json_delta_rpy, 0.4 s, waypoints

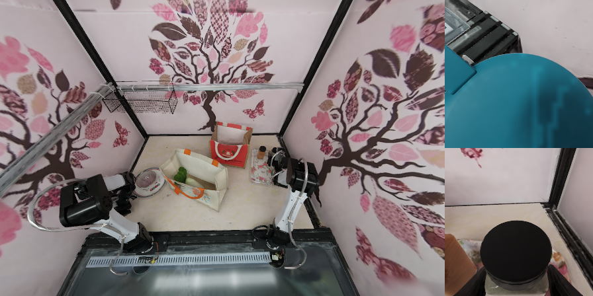R 486 -439 58, 97 -9 -24, -10 -100 -1, 65. L 142 514 31, -44 56 -70, 76 65 4, 81. Camera -57 -59 799, 64 -2 -77, -3 -100 0

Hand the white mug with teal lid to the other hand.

{"right": {"position": {"x": -7.3, "y": 1.6, "z": -13.7}, "rotation": {"roll": 0.4, "pitch": 2.5, "yaw": 0.4}, "grip": 0.69}, "left": {"position": {"x": -14.8, "y": -2.0, "z": 3.2}, "rotation": {"roll": -0.2, "pitch": 4.3, "yaw": -0.5}, "grip": 0.42}}
